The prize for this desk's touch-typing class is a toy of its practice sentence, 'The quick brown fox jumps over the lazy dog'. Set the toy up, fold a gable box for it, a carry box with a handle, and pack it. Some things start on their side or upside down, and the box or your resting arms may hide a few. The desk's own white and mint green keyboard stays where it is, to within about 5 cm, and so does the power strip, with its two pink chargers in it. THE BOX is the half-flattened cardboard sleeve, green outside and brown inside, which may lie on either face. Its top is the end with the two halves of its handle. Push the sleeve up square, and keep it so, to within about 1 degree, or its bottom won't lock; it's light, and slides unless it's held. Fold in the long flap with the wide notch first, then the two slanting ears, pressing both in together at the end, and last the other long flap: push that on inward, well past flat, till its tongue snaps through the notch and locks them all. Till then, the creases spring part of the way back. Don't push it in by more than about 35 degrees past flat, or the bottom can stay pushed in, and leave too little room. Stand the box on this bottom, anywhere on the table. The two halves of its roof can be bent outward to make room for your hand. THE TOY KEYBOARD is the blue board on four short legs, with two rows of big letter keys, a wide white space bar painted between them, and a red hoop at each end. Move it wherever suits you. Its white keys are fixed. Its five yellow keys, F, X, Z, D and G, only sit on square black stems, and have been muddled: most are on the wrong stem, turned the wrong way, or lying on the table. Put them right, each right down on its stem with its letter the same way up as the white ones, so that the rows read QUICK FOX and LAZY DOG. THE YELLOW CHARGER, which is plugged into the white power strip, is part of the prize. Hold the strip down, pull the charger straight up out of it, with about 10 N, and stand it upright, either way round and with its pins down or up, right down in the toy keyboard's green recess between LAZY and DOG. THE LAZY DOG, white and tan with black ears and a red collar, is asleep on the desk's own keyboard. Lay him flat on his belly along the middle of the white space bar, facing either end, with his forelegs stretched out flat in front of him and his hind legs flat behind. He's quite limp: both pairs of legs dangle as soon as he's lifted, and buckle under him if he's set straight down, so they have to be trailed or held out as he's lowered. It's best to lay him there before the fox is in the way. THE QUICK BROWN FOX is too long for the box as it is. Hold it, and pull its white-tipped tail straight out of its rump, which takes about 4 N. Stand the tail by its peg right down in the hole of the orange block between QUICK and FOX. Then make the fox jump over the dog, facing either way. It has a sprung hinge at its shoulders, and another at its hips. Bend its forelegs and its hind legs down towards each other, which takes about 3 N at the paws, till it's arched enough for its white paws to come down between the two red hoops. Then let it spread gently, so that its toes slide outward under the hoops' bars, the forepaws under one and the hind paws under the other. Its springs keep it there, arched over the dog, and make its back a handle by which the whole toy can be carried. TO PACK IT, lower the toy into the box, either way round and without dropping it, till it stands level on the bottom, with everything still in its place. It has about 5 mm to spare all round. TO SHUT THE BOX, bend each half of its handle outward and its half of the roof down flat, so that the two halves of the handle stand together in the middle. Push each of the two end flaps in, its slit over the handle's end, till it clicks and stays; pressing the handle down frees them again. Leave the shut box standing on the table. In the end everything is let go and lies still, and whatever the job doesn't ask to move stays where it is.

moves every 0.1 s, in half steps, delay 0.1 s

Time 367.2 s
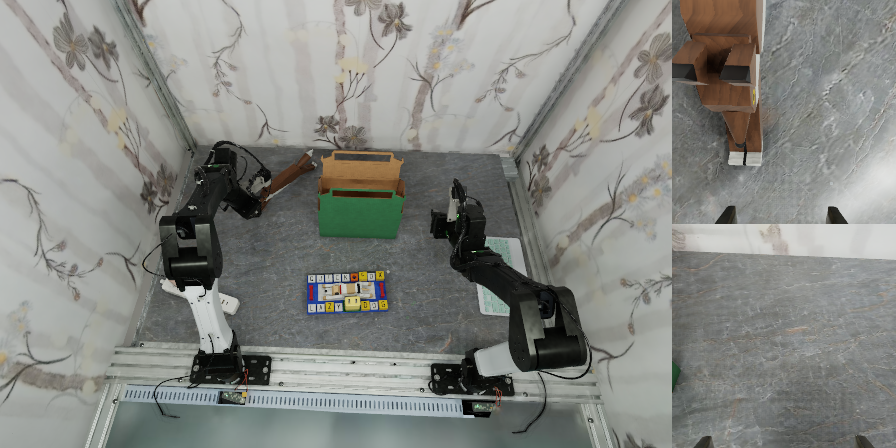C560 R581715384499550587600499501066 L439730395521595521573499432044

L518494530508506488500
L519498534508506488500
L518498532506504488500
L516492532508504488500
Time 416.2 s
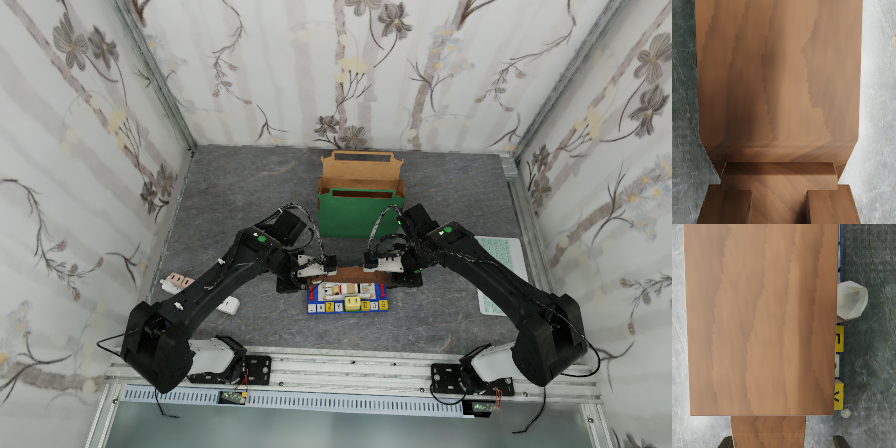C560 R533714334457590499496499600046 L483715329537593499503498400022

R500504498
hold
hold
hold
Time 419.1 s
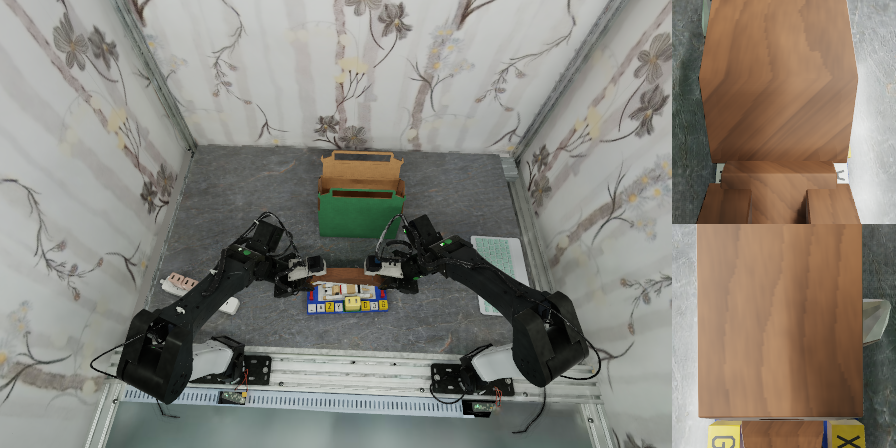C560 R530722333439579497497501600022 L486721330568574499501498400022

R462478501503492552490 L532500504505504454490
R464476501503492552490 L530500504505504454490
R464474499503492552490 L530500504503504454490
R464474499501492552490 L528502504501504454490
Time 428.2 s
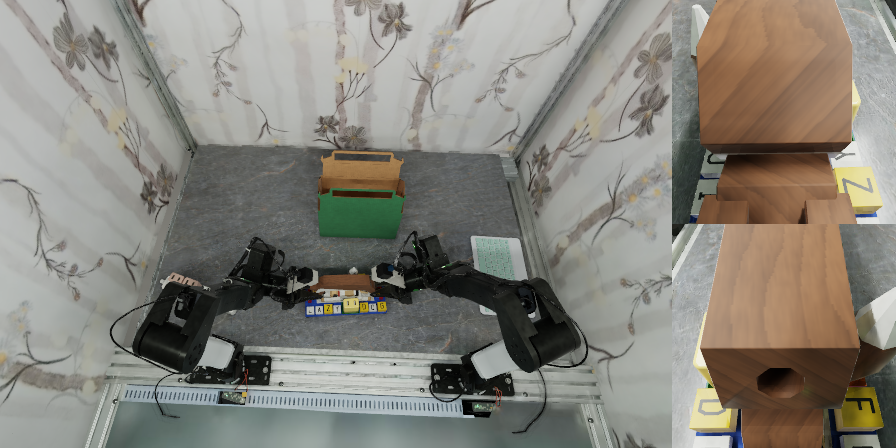C560 R525730331415553496496501600022 L491731329590544500500500400022

R494480504 L496516498498498506490
R494480504 L496516498498498506490
R494480504 L496516498498498506490
R494480504 L496516498498498506490
R494480502 L496516498498498506490
R496484502 L496516498498498506490
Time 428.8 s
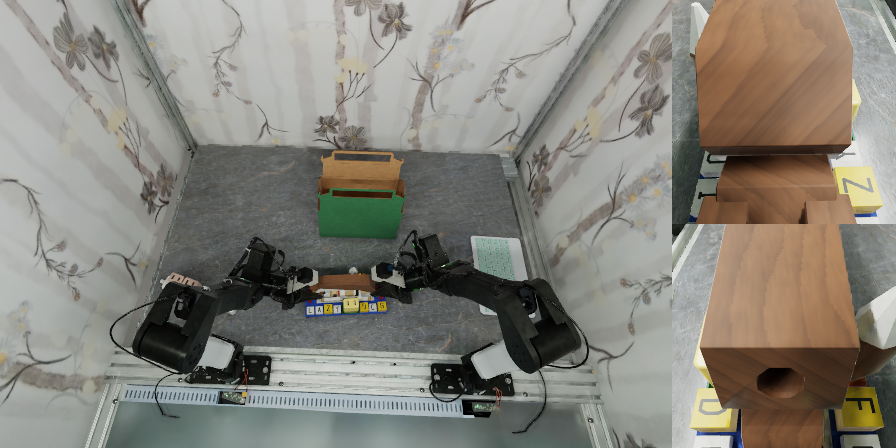C560 R525729331415553496496501600022 L491731329590544500500500400022

R496488502 L496514498498498506490
R496490502 L496516498498498506490
R496492502 L496516498498498506490
R496492502 L496516498498498506490
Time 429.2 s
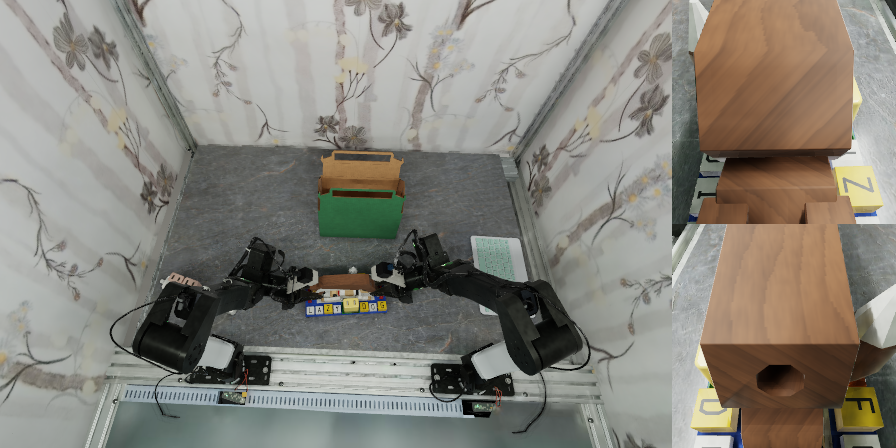C560 R525728331416554496496501600022 L491731329590544500500500400022

R496492502 L496514498498498506490
R496492502 L496514498498498506490
R496492502 L496514498498498506490
R496492502 L496514498498498506490
R496492502 L496514498498498506490
R496492502 L496514498498498506490
R496496502 L496514498498498506490
R496500502 L496514498498498506490
R496506502 L496514498498498506490
R496510502 L496514498498498506490
R498506502502500500515 L496510498498500506514
R502502500500500500515 L498504498500500506514
R502504500500500500513 L498500498500500504513
R506508502 L498492502
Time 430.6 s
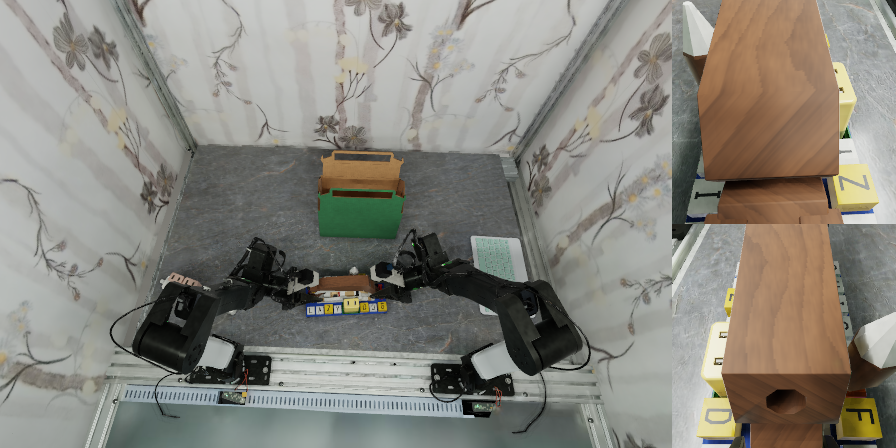C560 R524727331415553495495501600036 L491732328589545500499502400035

R530494500 L498492502
R550476501498504496500 L498492502
R576460501498504496510 L478474502
R594458499496502494510 L458456505
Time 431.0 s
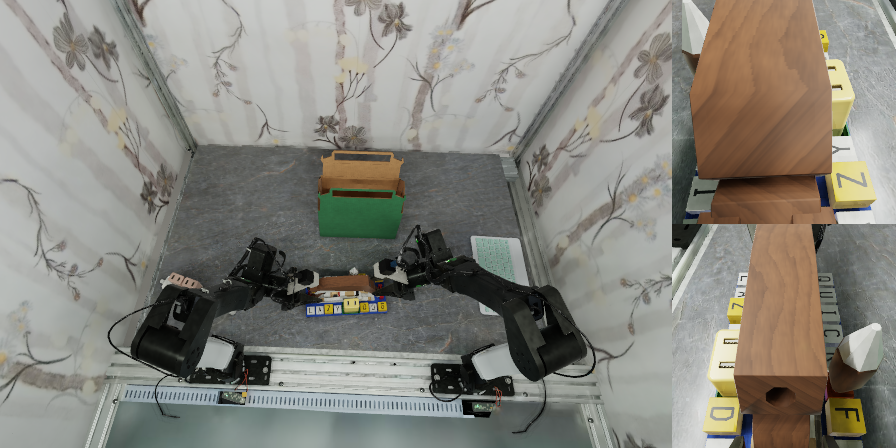C560 R527722333414551497495498600038 L491732328588547500499502400035

R574488485490500492506 L448452503496500498510
R544512473488496492500 L454462493492502496510
R521528466486494494500 L464478479486506496506
R514528474488496494500 L472484474486506494500
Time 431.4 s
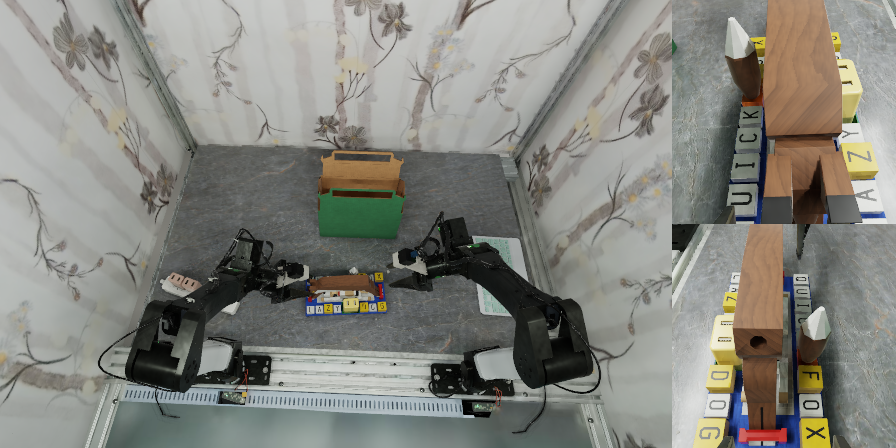C560 R536715335414552499497496600046 L484726331587548503501506400045

R512526482490500496500 L478480478488504492500
R510524488492502496500 L484478484490502490500
R510524490492502496500 L486478486490502490500
R510524490492502494500 L486476490492500490500
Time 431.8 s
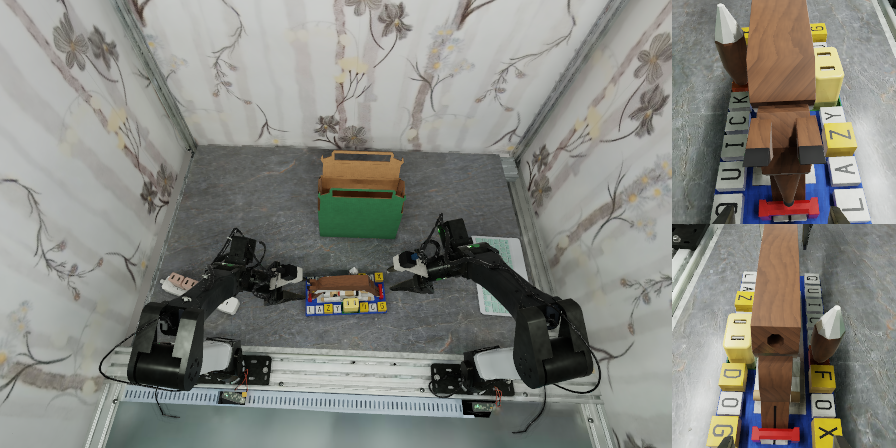C560 R536715333414551497495497600046 L480725329587550501499504400045

R512524490492502494500 L484474492492500490500
R512524490492502494500 L490478492490500490500
R512524492492502494500 L496480492490500490500
R512524492492502496500 L502484492490498490500
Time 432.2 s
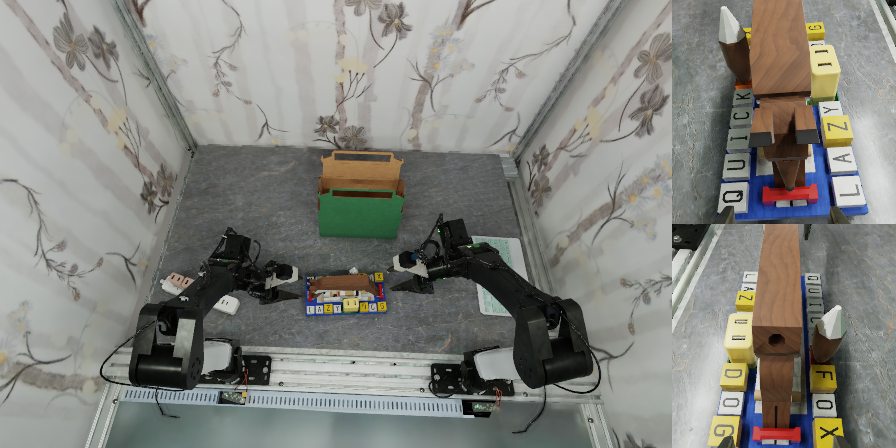C560 R536715333414552497495497600046 L477724329587550501498506400045

R512524492492502496500 L502486494488498490500
R510524492492502496500 L502486496488496490500
R510524492492502494500 L502486496488496490500
R510524492492502494500 L502486496490496490500
R510524492492502494500 L502486496490496490500
R512524492492504494500 L502486496490496490500
R512524494492504494500 L502486496490498490500
R512526494492504494500 L502486496490498490500
R512524492492502494500 L502486496490496490500
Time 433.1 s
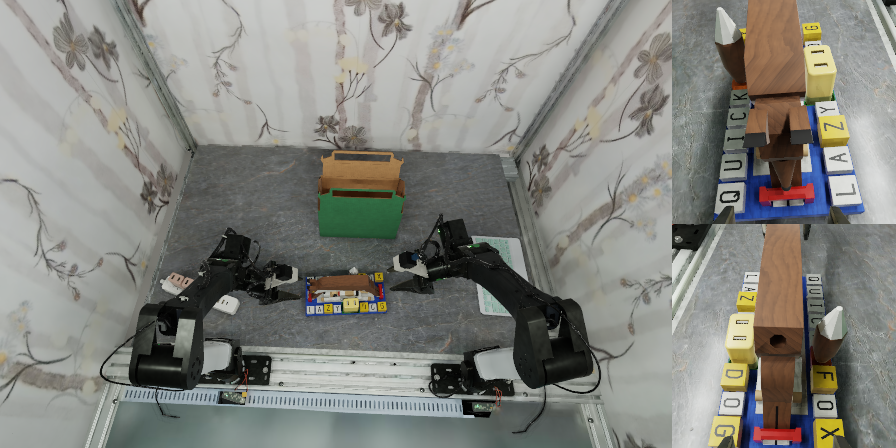C560 R536715333414551497494497600046 L477724329587550500497506400045

R512524492492502494500 L502486498490496490500
R510524492492502494500 L502486498490496490500
R510524494492502494500 L502486498490496490500
R510524494492504494500 L502486498490496490500
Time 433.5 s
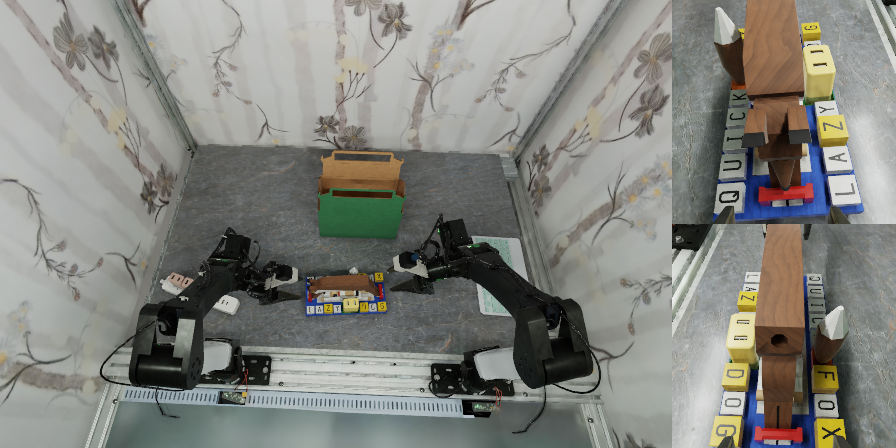C560 R536715333414551496494497600046 L477724329587550500497506400045

R512524494492504494500 L502486498490496490500
R512524494492504494500 L502486498490496490500
R512524494494504494500 L502486498490496490500
R512524494494504494500 L500486498490496490500
R512524494492504494500 L500490498490498492500
R512526494492504494500 L500494498494498496500
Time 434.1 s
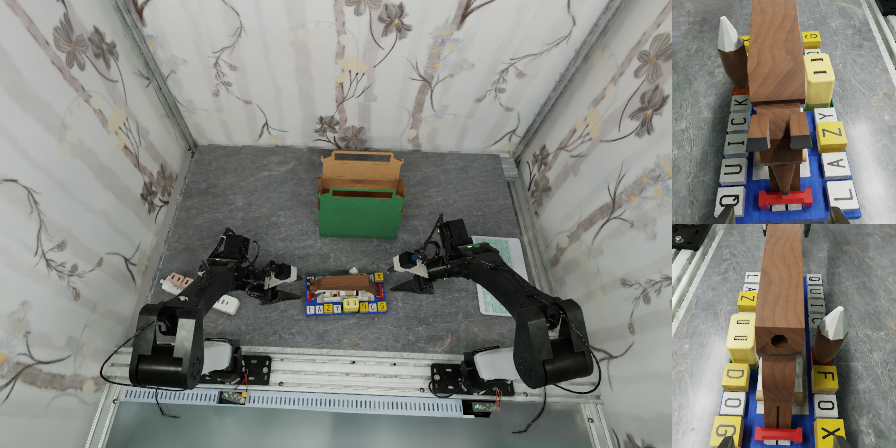C560 R536715333414551497494497600046 L478723329588547500498504400045

R510526494492502494500
R510526494492502494500
R512526494492502494500
R512526494492504494500 L482484520498494502490
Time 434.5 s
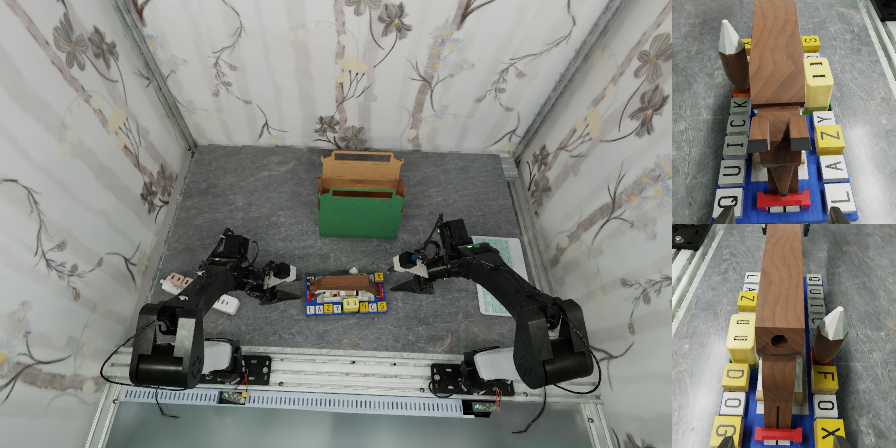C560 R536715333414551497494497600046 L478722329589546500498502400045

R512526494492504494500 L465470541498490504490
R510526494492504494500 L455464553500488506494
R510526494492504494500 L455458561498490508500
R512526494492504494500 L457454565494494508500
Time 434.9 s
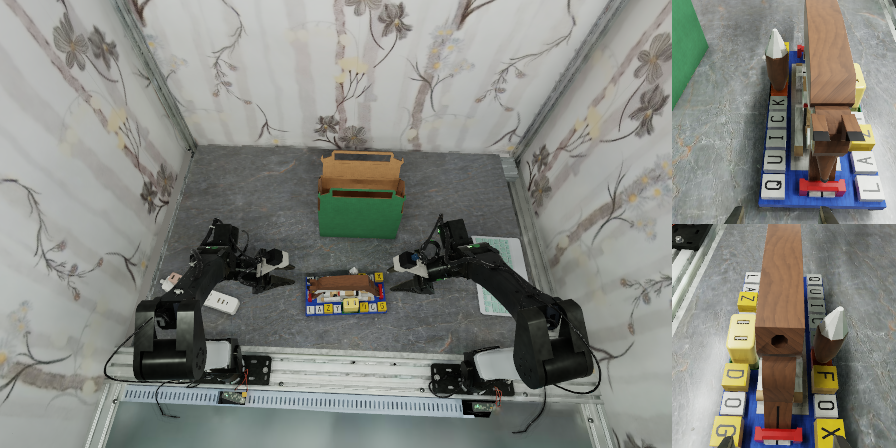C560 R536715333414551497494497600046 L472716337588547507506504400036

R512526494492504494500 L463446577492496508500
R512526494492504494500 L469444582492498508500
R510526494492502494500 L487448578488504510500
R512526494492502494500 L497448578486506510500
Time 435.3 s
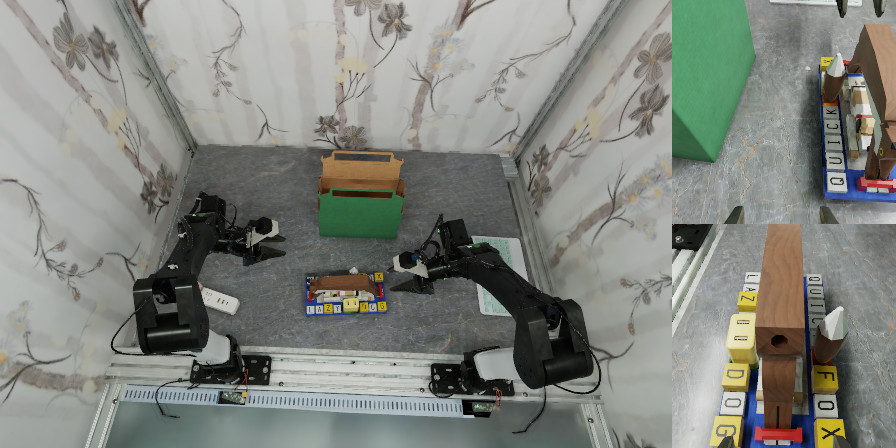C560 R536715333414551497494497600046 L467705353588547511509505401036

R510526494492502494500 L515450578486510512500
R510526494492502494500 L531452572486514512500
R510526494492502494500 L545464555484516512500
R510524494492502494500 L543478539482514510500
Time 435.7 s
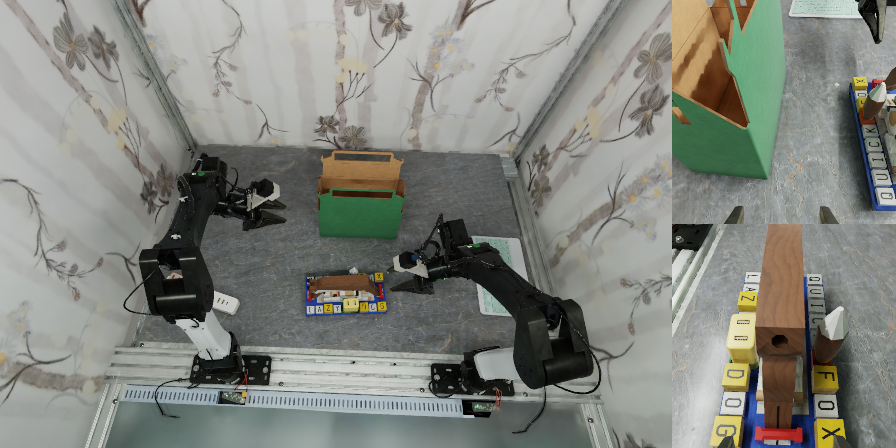C560 R536715333414551497494497600046 L469692370587549507505506400036

R510524494492502494500 L536492525480510510500
R510524494492502494500 L528500518482508510500
R510526494492502494500 L528508510484506510500
R510526494492502494500 L526516504486504510500
